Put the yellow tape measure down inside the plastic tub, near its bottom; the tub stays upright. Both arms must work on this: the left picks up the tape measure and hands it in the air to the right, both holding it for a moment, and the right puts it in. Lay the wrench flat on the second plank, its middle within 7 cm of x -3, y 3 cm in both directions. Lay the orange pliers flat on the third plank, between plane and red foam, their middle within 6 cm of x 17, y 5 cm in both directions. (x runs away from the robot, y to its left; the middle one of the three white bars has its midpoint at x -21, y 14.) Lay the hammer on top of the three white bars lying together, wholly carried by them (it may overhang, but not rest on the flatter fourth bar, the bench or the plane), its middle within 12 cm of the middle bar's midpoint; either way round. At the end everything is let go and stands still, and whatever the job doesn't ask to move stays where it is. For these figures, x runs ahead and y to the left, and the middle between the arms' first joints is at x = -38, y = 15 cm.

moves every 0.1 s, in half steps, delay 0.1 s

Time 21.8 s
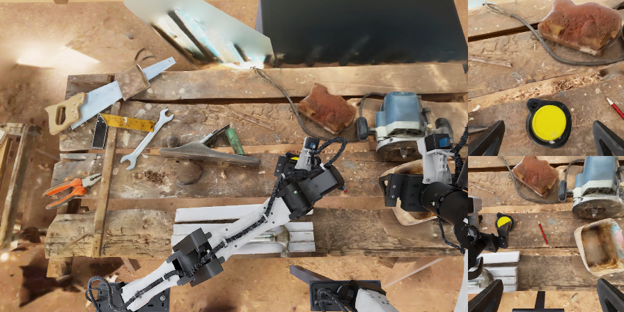C574 R590653282501588548600501497094 L546706310514569571597504478093

L500510500
L500510500
L500510500
L500510500
L500510500
L500510500
L500518500
L500526502
L500550504
L503570508
L507584512
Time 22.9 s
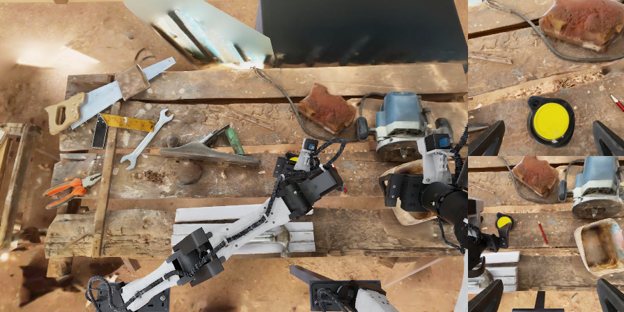C574 R590653282501588548600501497094 L545709310512571570597506478093

L513588517504502494500
L513588519504502494500
L513592517
L513576513
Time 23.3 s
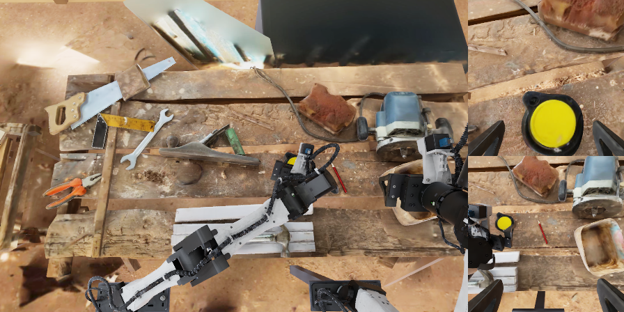C574 R590653282501588548600501497094 L545718310512570570597505477093

L511558511
L509542509
L509536509
L507536508
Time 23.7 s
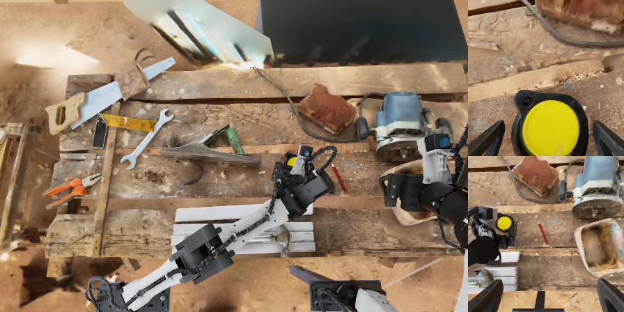C574 R590653282501588548600501497094 L546722310513570571597504477093

L505538508
L502538506
L502538506
L500536506498502500460
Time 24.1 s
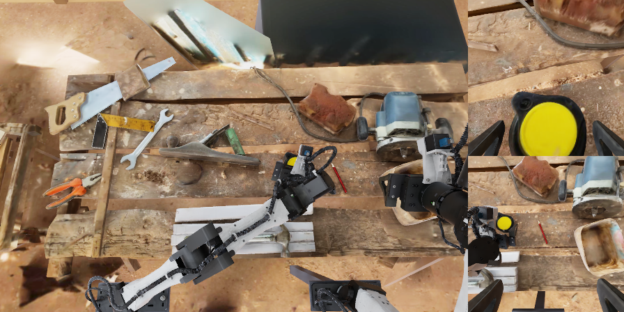C574 R590653282501588548600501497094 L547723311514569571597504477093

L500526504498500500460
L500510504498500498460
L500510504498500498460
L500510502498500498460
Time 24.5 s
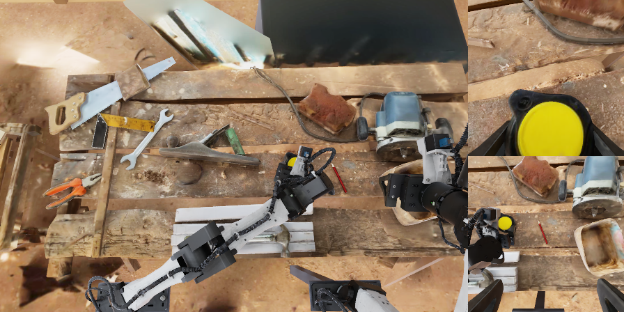C574 R590653282501588548600501497094 L547725311514569571597505477075

L500510502
L500510502
L500510502
L498510502
L498510502
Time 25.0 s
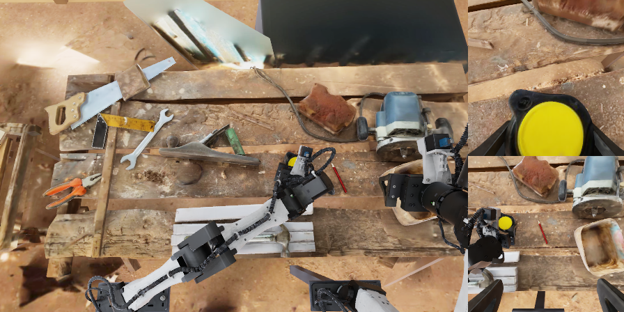C574 R590653282501588548600501497094 L547725311514569571597504476075

L496510500
L496510500
L496510500
R496502500498498502481 L498478506504498498490
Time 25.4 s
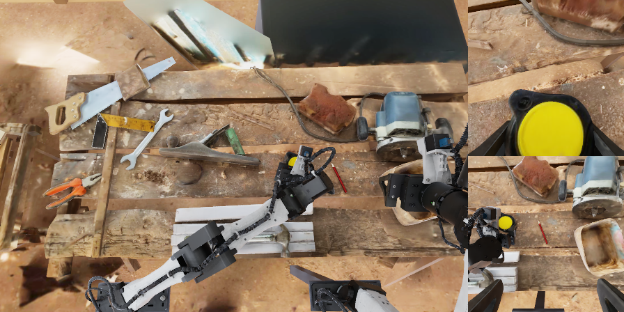C574 R590653282501588548600501497094 L547725311515569571597504476075

R490506503498498506481 L501446510508496495490
R476512504495494514490 L503402514515500489490
R462520507491490521500 L503358518523506484490
R442532508486486533500 L503326514530520476490
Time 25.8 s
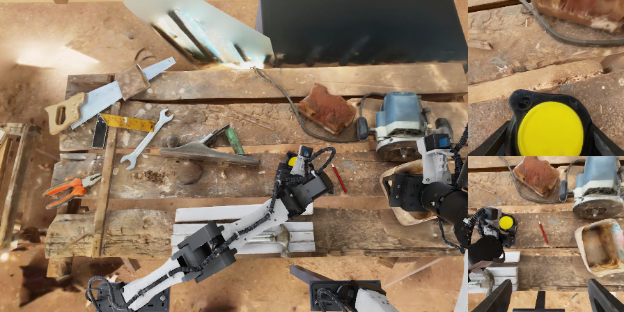C574 R589654282498588548600503498076 L547725311516568572597504475075

R426542509481482544500 L501296510536532469490
R408550509476478554500 L504268504543546459490
R396554508472476560500 L520240503554556446490
R386554506471474564500 L527226492562566437490
